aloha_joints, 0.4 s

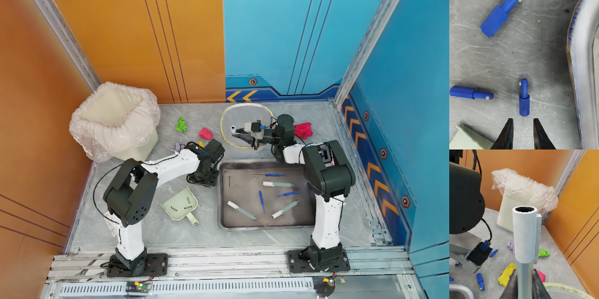R joints 13 118 63 55 -67 -22, 423 -43 189, 16 99 -1, 92 -15 37, 14. L joints -39 111 74 -47 -3 -23, 294 78 35, 11 -2 -99, -28 -96 -1, 21. Camera -120 -8 912, 55 1 -84, -2 -100 -2
[-0.684, 1.943, 1.295, -0.827, -0.050, -0.400, 0.23, 0.227, 2.067, 1.092, 0.966, -1.173, -0.390, 0.15]

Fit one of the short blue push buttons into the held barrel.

[-0.685, 1.963, 1.270, -0.769, -0.051, -0.405, 0.22, 0.227, 2.067, 1.092, 0.966, -1.173, -0.390, 0.00]
